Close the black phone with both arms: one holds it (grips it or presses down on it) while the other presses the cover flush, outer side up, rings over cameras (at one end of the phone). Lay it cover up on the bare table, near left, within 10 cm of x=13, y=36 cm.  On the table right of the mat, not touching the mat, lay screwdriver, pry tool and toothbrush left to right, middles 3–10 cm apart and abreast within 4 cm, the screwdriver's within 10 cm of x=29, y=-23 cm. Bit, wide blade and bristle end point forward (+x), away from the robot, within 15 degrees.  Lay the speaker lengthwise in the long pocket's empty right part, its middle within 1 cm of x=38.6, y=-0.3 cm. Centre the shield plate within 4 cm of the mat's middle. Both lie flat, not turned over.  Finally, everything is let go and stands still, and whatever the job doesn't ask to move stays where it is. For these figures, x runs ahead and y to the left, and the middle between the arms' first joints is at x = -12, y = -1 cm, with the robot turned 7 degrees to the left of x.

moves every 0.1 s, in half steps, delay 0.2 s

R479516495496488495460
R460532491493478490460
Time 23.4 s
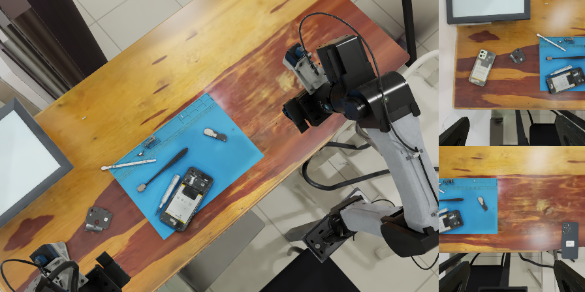C574 R541695334471590533576501565093 L437692243467587536574501567092

R411572480484450474460
R374602473480428463473
R349624467481410454486
R341628466487402456500
R338616471498398466500
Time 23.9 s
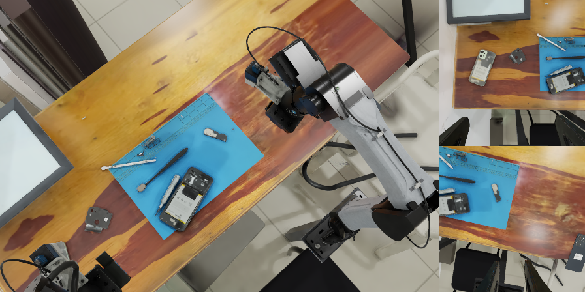C574 R525708329477596514554500584028 L437692243467587536574501567092

R332606476504394478500
R329604477508392489500
R327608476512390497500
R336606474512394504500
R344602473512396507500
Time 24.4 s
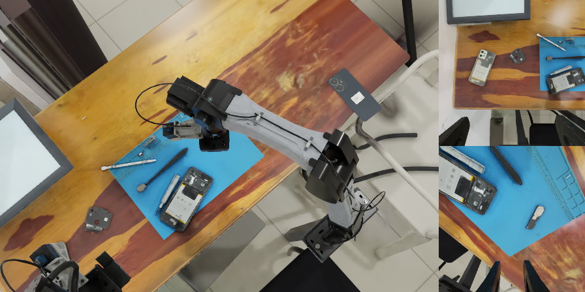C574 R491738321497600499489501599027 L437692243467587536574501567092

R378586481510416507500
R403570487508432506500
R442542495506458505500
R462522502507474508500
R477504501505486506500
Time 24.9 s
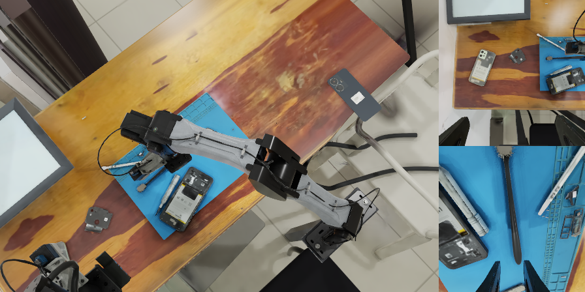C574 R467760316497600500438498579027 L437692243467587536574501567092

R484498498504492505500
R490498497500494503500
R490500497
R489498495
R491498496
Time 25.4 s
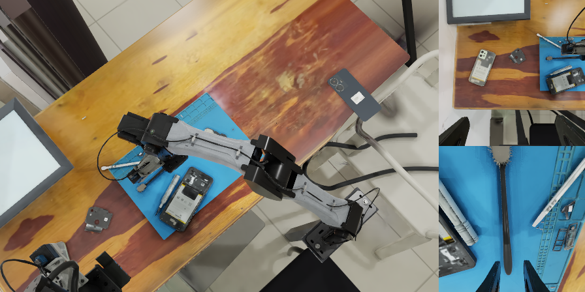C574 R464762316495600502433495574027 L437692243467587536574501567092

R490498497
R491498496
R490498497
R492500497
R496500499
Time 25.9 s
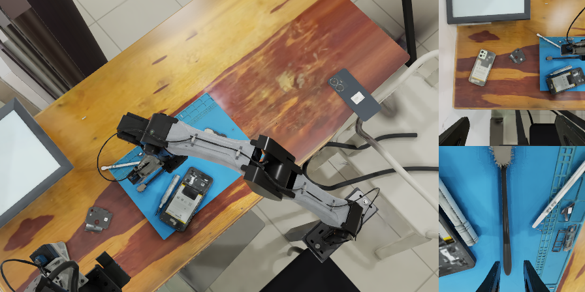C574 R464762316495600502432495573027 L437692243467587536574501567092

hold
hold
R497500498
R496500495
R499512492
R501526488498500496500
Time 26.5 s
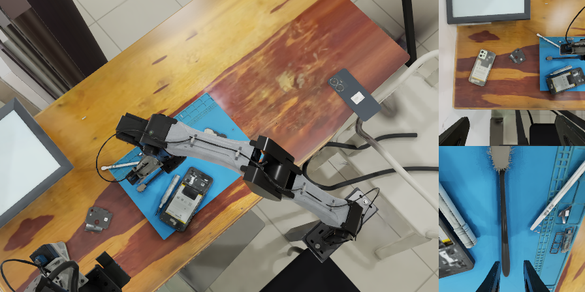C574 R463762316494600502432494573027 L437692243467587536574501567092

R509540487495500489500
R519552487493502485500
R519546491495502486500
R516528495495502489500
R515518493496502492500
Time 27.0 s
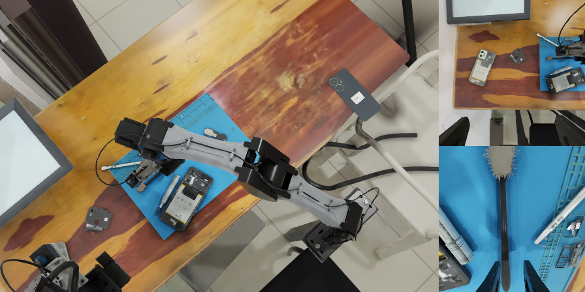C574 R462768315496600502431496572027 L437692243467587536574501567092

R514514495498502493500
R511508495
R511506495496502495500
R511506495496502495500
R511506495
R510506497
R511506495
R510506497
R508506496
